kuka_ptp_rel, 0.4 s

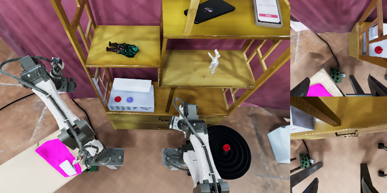R joints 4 41 33 -57 -13 16, 169 -170 97, 39 25 -89, -9 -95 -31, 66. L joints 40 89 111 -89 19 37, 275 381 311, 49 -1 -87, -1 -100 0, 92. Camera -163 -16 983, 49 1 -87, 2 -100 -1

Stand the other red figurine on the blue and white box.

R: PTP_REL {A1 -16.74, A2 11.47, A3 5.14, A4 -2.73, A5 -0.92, A6 -2.36}
R: GRIP(66.5)
